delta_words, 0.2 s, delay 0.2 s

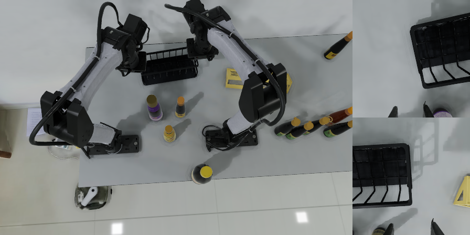R 83 777 460, 0 98 18, 99 -2 12, 34. L -155 783 417, -2 97 23, 100 3 -4, 23. Camera 939, 0 96 28, 100 0 0

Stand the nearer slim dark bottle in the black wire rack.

R left 21 up 54 near 104 tipaway 11 ccw 21 tipleft 5 open 18 L left 16 up 11 near 79 tipaway 11 cw 7 tipright 2 open 1
